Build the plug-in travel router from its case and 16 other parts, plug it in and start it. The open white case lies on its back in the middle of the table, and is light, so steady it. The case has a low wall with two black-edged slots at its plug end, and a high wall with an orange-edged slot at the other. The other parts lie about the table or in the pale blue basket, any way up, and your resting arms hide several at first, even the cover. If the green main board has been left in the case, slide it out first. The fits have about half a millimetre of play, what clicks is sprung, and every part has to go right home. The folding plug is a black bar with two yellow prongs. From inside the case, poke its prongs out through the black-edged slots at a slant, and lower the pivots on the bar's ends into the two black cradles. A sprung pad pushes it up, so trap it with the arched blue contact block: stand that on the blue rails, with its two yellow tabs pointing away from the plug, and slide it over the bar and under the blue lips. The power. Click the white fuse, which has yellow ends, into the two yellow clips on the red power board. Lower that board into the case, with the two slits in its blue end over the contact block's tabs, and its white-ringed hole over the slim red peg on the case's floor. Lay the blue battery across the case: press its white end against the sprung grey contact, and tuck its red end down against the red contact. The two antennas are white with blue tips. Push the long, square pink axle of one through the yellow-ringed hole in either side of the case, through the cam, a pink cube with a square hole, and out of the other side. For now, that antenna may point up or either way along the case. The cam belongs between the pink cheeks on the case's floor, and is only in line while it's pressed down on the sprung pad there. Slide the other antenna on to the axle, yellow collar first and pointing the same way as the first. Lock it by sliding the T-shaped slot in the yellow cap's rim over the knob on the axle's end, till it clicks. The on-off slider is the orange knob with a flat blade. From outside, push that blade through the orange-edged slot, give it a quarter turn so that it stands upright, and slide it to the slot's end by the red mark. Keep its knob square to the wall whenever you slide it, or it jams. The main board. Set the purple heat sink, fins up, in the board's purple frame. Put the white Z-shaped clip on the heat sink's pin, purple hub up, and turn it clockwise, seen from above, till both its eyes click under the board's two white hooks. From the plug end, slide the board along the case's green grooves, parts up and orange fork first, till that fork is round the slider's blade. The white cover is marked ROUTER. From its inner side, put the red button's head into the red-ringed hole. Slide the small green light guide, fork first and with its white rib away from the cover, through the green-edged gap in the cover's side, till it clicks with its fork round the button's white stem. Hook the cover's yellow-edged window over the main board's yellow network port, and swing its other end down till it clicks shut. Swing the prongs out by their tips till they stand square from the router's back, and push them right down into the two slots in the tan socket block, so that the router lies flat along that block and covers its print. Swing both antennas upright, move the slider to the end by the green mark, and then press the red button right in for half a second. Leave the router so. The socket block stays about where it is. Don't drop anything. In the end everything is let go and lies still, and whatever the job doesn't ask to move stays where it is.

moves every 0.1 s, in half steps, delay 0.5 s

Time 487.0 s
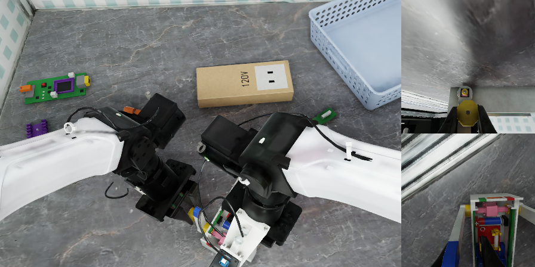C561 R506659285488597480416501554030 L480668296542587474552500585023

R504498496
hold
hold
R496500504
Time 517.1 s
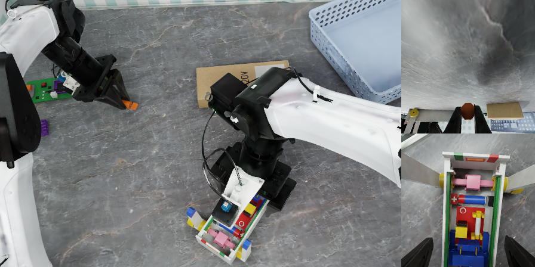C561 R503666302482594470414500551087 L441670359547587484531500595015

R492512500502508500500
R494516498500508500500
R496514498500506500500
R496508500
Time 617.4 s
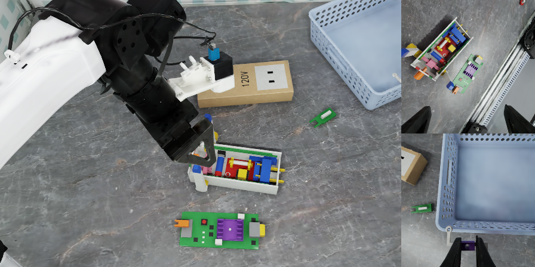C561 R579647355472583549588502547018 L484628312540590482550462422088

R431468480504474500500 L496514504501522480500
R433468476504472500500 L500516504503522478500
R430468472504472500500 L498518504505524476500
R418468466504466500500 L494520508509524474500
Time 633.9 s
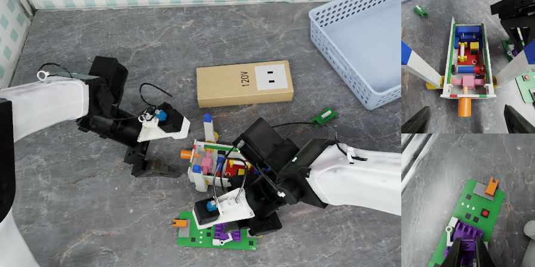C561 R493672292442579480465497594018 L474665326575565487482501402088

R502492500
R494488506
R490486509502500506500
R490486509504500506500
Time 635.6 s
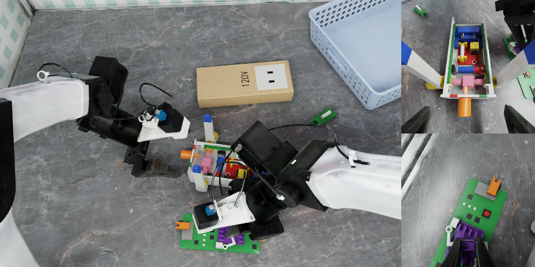C561 R494672291445581480466500594018 L474665326575565487482501402088

hold
hold
hold
hold
hold
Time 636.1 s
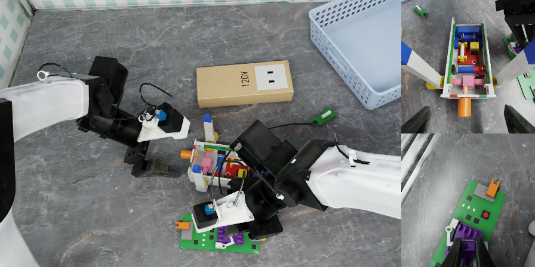C561 R494671291444581480465499594018 L474665326575565487482501402088

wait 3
R502502498
R504502498
R506502496500502498500
R508500494502504498500
R510500493
R512500493
R512498495
R510498495
R510496497
R510496497
R508498500
R506500500
R504504502
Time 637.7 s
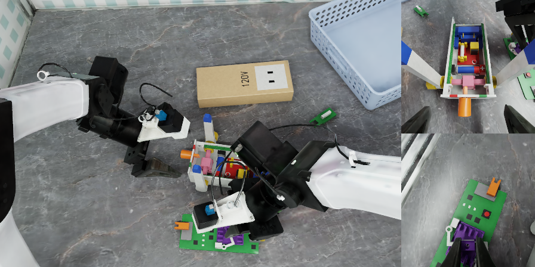C561 R494672290444581480466500594018 L474665326575565487482501402088

R504504500
hold
hold
hold
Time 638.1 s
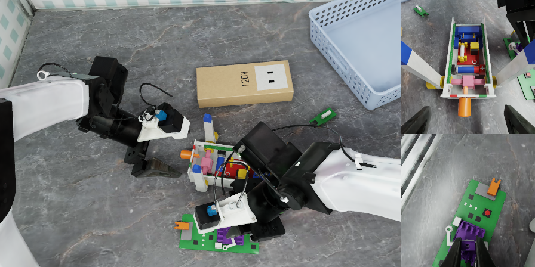C561 R495671290444581481467499594018 L474665326575565487482501402088

hold
hold
hold
R498502498
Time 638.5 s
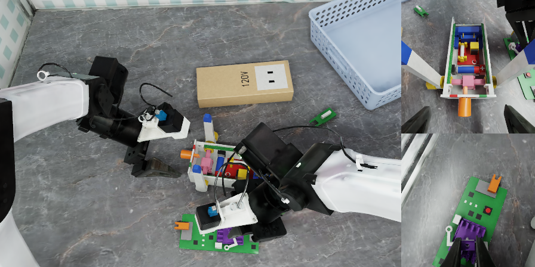C561 R495672290445581482468499595018 L474665326575565487482501402088

R498502498
R498504496
R498504496
R498504498
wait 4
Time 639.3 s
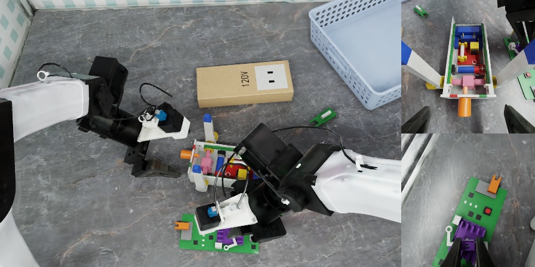C561 R495672290445581482467499594018 L474665326575565487482501402088

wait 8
R500504500
R500506500
R500508500
R502508500
R502508500
R502508498
R504512498
R504512498
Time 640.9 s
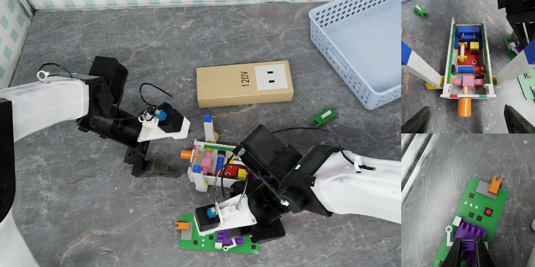C561 R495672290445581482467499595018 L474665326575565487482501402088

R504514498
R504512496
R504510496
R504508496
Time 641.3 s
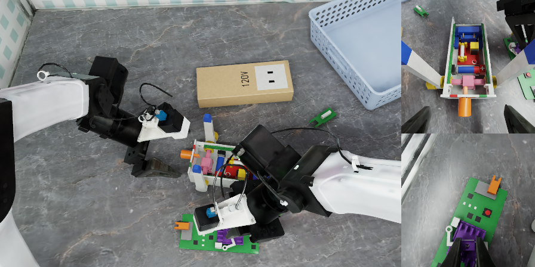C561 R494672290444581482467498594018 L474665326575565487482501402088

R506508496
R506508496
R506508496
R506508496
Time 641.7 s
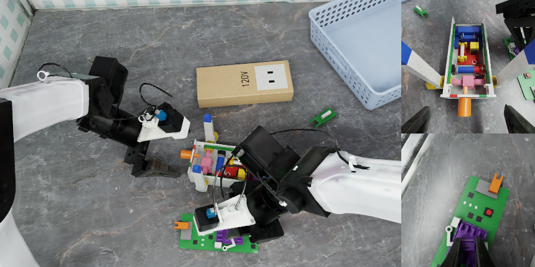C561 R494673290444581482467499595018 L474665326575565487482501402088

R508508496
R508508496
R508508498
R508508498
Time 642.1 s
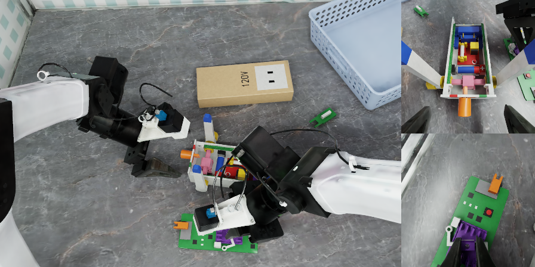C561 R494673290444581482467498595018 L474665326575565487482501402088

R508508498
R508508498
R508508498
R508508498
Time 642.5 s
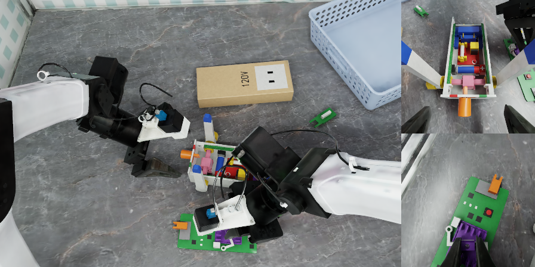C561 R494673290443580482467498594018 L474665326575565487482501402088

R510510499498502494500
R512512499496504494500
R514514497494506492500
R514518495493510490500
R514518493494516492500
R516518495494520492500
R516518495496524492500
R514516493495526490500
R514516493495526488500
R514516493495526488500
R516518493495528488500
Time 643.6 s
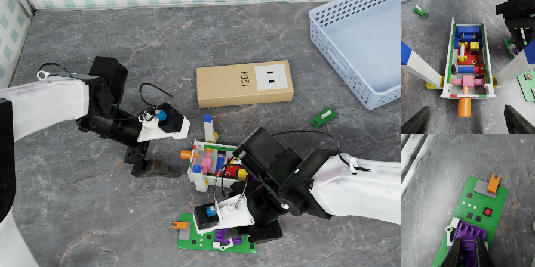C561 R494673290442580483471499596018 L474665326575565487482501402088

R516518493495530488500
R518516495493530488500
R518516495493530488500
R518518493493528488500
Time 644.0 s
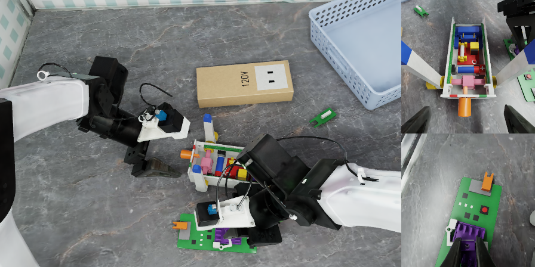C561 R494673290439579489481499598018 L474665326575565487482501402088

R518518493493530488500
R518518493493528490500
R518518493493528490500
R518518493493524490500
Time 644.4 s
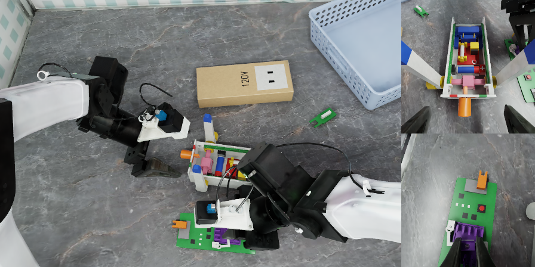C561 R493673290439579496493499600018 L474665326575565487482501402088

R518518493493520488500
R518518493493514488500
R520518493493510488500
R520518493493508490500
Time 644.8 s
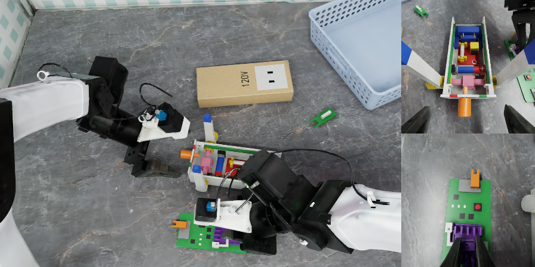C561 R493673291439579504504499600018 L474665326575565487482501402088

R520518491493506490500
R520518491493506490500
R520516491493506490500
R520518491493504488500
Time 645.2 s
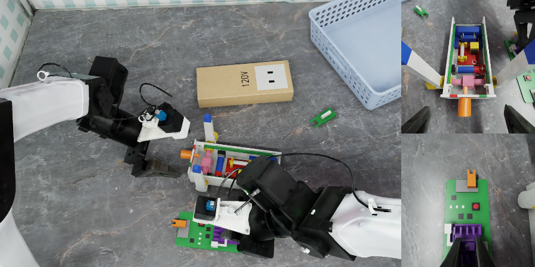C561 R493673291439579508511499599018 L474665326575565487482501402088

R520518491493504488500
R520518491493504490500
R520518491493504490500
R520518491493504488500
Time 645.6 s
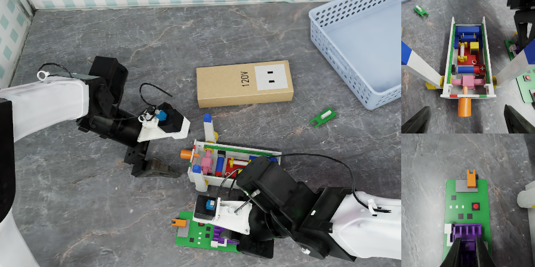C561 R493673291439579508512499599018 L474665326575565487482501402088

R520518491493504488500
R520516491493504490500
R516514493496502492500 L496500502
R510510495498502494500 L494502502498498500500
R506506498498502498500 L500504500
R500502500500500500500 L508508496
R500502500500500500515 L518518495
R502504498500500498515 L526526493
R500500500500500500511 L530530492
R500498500 L528532495
R500492500 L520526501
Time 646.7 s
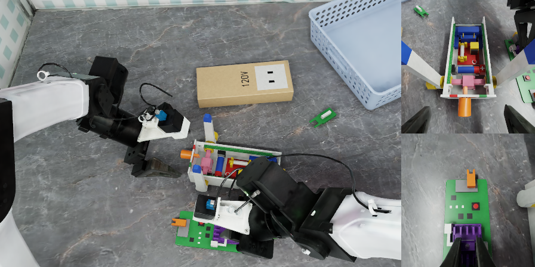C561 R493673291439579509513499599018 L474665326575565487482501402088

R498488500 L514520503
R502472502500500500510 L506514504
R504456504500500500510 L502510504
R520450503500500496505 L500510500
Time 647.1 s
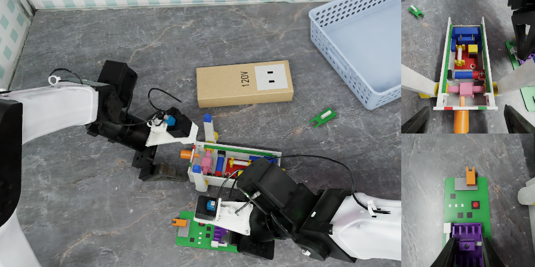C561 R494674291440579509514499599031 L478668324575564486481501402088

R526444507502500496500 L500510498
R536448506504498496500 L498510498
R539456510506498496500 L498508498
R533462510506496498500 L498506498
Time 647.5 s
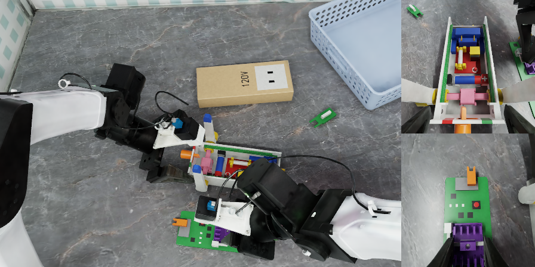C561 R494674290441580508514500599038 L480670324576564487482502402088

R530472506506494498500
R526478505506494498500
R522478503506494500500
R516476505506494502500
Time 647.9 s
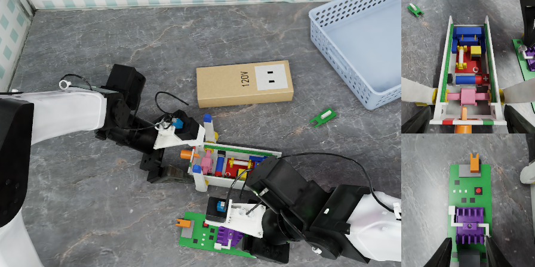C561 R501672288447584506515503599041 L480671324576564487483501402088

R509474510508496504500
R503480512508496506500
R499486512508496506500
R495486512508496506500
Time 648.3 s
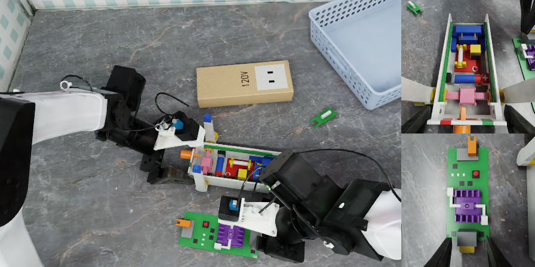C561 R507671288451587505515503599041 L480671324576564487483500401088

R489482513508496508500
R485482513508496508500
R485482513508496508500
R485482513509496510500
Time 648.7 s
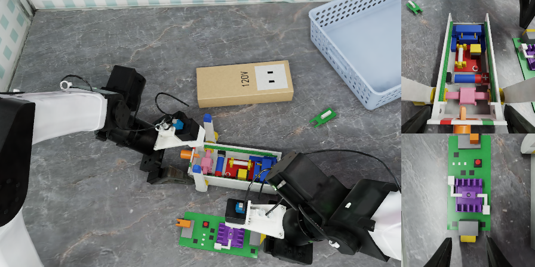C561 R510672287454589504514503599041 L480671324575564487483500401088

R485482515509496510500
R485480515507496510500
R483478515509496510500
R481478515509496510500
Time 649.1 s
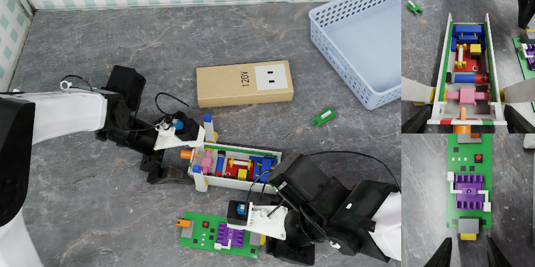C561 R511672287455589504514503599041 L480671324575564487483500401088

R481478513507496510500
R485480513506496508500
R486482509504498508500
R488484507502498506500
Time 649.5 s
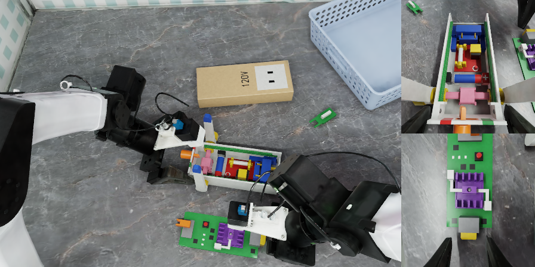C561 R512673286455589504514503599041 L480671324575564487483500401088

R492488504
R494490502
R498496500
hold
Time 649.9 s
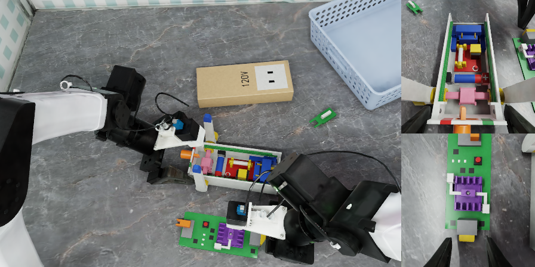C561 R511672287454588505513501599041 L480671324575564487483500401088

hold
hold
hold
hold
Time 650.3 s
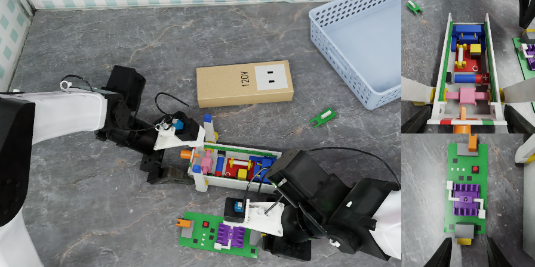C561 R509670288451587506512500599041 L480671324575564487483500401088

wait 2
R502506498500502500500 L502500500500502500491
R500510496500504502500 L502500500500502500491
R498518494502508502500 L502500500500502500482
R496526492502510502500 L502500502500502500482
R500526492502508500500 L502500502500500500482
R498528496502508500500 L502500502500500500482
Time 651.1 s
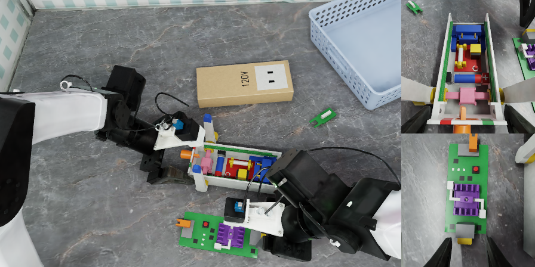C561 R509670288451587506512500599041 L480671324575564487483500401086

R498530500502506498500 L502500502500500500491
R500532500502506496500 L502500502500500500491
R502534498500504494500 L502500502500500500491
R502534498500504494500 L502500502500498500490
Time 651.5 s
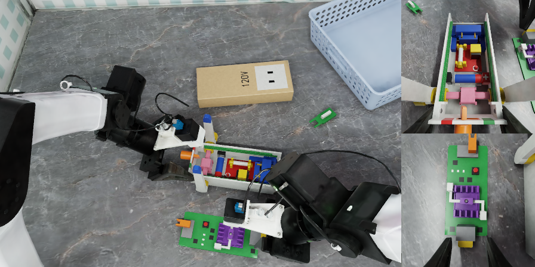C561 R508671288450586507514500599041 L480671324575565487483500401072

R504532496500504494500 L500500502500494500490
R506526496500504494500 L500500502500490500490
R508522496 L500500502500486500490
R510522495502504494500 L500502500500482500490
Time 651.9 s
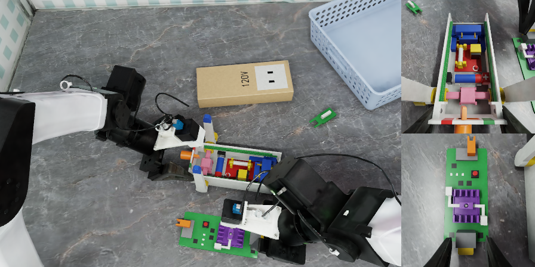C561 R507672288448585508515499599041 L480671324575565487483500402072

R510522493502504494500 L500502500500480502490
R510522493500502494500 L498502502500480502490
R510520495 L498504502500482502490
R506512500 L496508502500484502490
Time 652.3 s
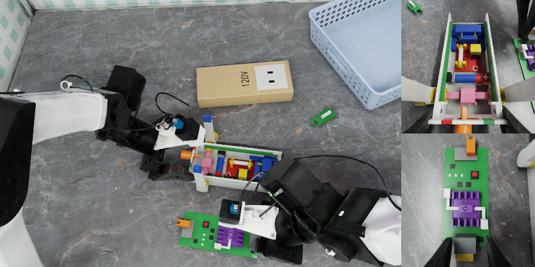C561 R506673288448585508515500599041 L480671324576564488484500401072

R504506500 L494510500500488504490
L494510500500490504490
L494510500500492504490
L492510500500492504490
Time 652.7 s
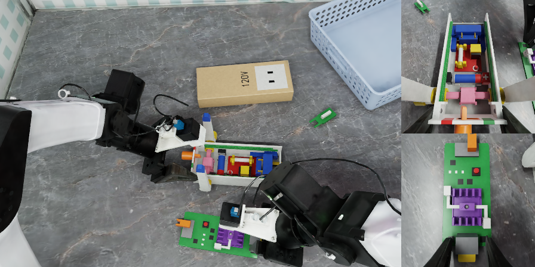C561 R507675288450586509516499599041 L481671324577564493491500400072

L492510500500494506490
L492510498500494506490
L492510498500494506490
L492510498500494506490
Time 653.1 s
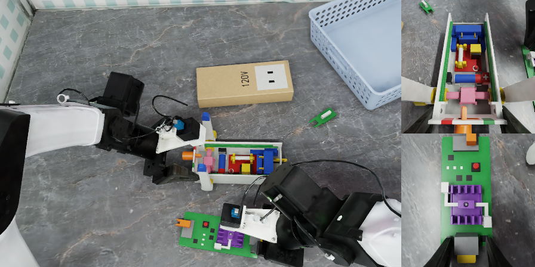C561 R507676288451586509516499599041 L481671324578563496494500400072

L492510498498496506490
L492510498498498506490
L492510498
L492508498
